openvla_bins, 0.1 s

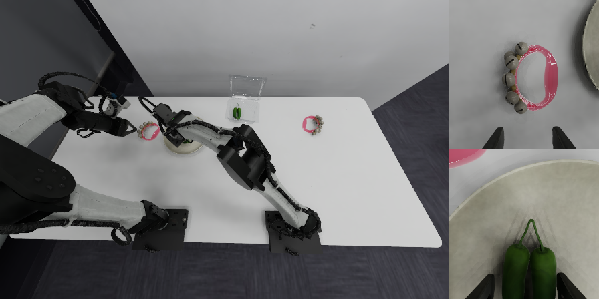R -221 -62 623, -34 7 94, 64 -71 29, 55. L -407 -93 540, 16 0 99, 93 32 -15, 41. Camera 568, -1 -39 -92

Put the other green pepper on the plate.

128 128 128 128 128 128 148 128 128 128 128 128 128 109
